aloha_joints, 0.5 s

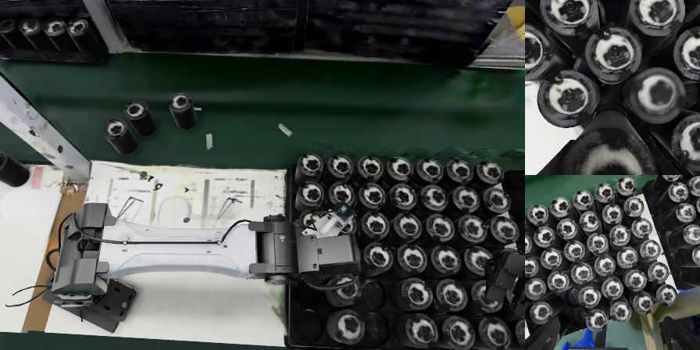R joints -13 75 97 -83 -6 -12, 272 -371 306, 49 0 -87, 1 -100 0, 95. L joints -65 119 103 -53 -16 -38, 245 -91 121, 40 -20 -89, -41 -91 2, 61. Camera 70 -52 801, 38 16 -91, 38 -92 0
[-1.139, 2.072, 1.798, -0.932, -0.280, -0.669, 0.64, -0.221, 1.317, 1.694, -1.455, -0.109, -0.213, 1.00]

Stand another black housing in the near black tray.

[-1.146, 2.109, 1.727, -0.831, -0.301, -0.649, 0.21, -0.221, 1.317, 1.694, -1.455, -0.109, -0.213, 1.00]
